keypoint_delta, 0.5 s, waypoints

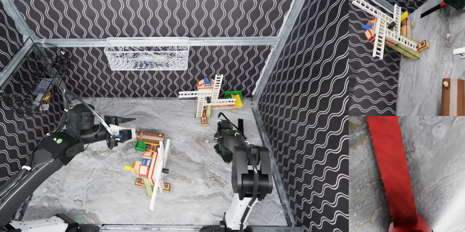R 245 896 443, 21 97 13, 55 -1 -83, 33. L -162 589 415, 77 42 49, 4 73 -68, 45. Camera 914, -1 79 62, 100 1 0

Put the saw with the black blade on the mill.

R499500500521500472483500528 L499512468526402545494390503
